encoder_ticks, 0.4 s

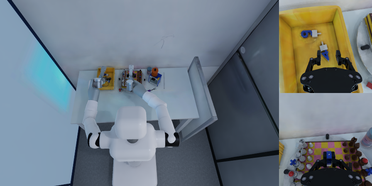R joints 67 -5 -78 -45 86 11 -52, 699 33 129, 86 -3 -50, -3 -100 0, 11. L joints -44 24 23 -64 -34 54 -3, 673 279 85, 70 -13 -70, -14 -99 5, 36. Camera -175 -29 1339, 47 -1 -88, 0 -100 1
2805,1990,1165,1535,3021,2176,1460,11,1543,2326,2310,1320,1664,2664,2018,36

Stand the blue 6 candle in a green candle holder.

2807,1991,1158,1535,3024,2177,1461,0,1462,2252,2292,1450,1672,2712,2104,38
